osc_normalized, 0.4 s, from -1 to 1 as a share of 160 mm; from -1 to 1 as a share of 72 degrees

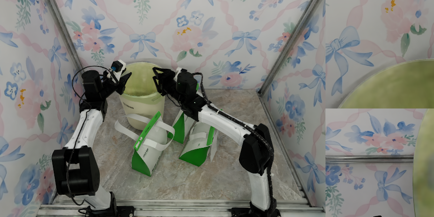R 482 123 378, 75 66 2, 0 3 -100, 46. L 487 250 380, 85 -53 -3, -51 -79 -34, 24. Camera -143 84 899, 64 1 -77, 1 -100 0

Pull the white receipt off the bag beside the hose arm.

[-0.155, -0.204, 0.281, -0.010, 0.019, 0.059, 0.00, -0.275, -0.220, -0.052, -0.047, 0.073, 0.044, 0.48]
